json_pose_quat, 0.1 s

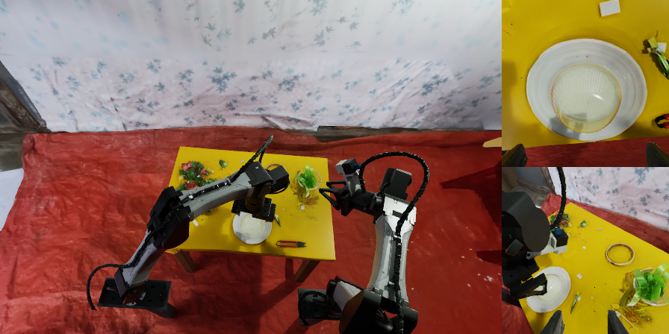R 272 -258 253, 55 72 -43, 72 -67 -19, 36. L 245 -48 89, -2 3 -100, -17 -98 -3, 92. Camera -141 -45 967, 55 1 -83, 5 -100 2
{"right": {"position": [0.272, -0.258, 0.253], "rotation": [0.286, -0.796, -0.291, -0.448], "gripper": 0.036}, "left": {"position": [0.245, -0.048, 0.089], "rotation": [0.014, -0.996, 0.087, 0.009], "gripper": 0.092}}

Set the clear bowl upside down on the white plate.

{"left": {"position": [0.245, -0.046, 0.096], "rotation": [0.008, -0.996, 0.087, 0.005], "gripper": 0.093}}
